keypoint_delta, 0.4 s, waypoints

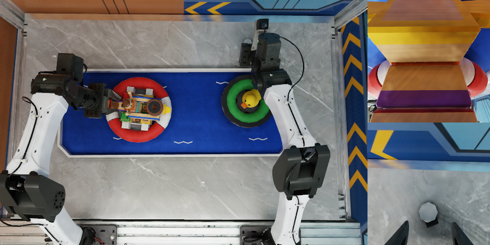R 239 820 345, -1 70 72, 100 -1 1, 53. L -215 788 131, 50 87 -4, 11 -2 99, 31. Camera 860, 1 100 10, 100 -1 0

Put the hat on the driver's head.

R501506502490500496498500501 L500500500496501468503499529
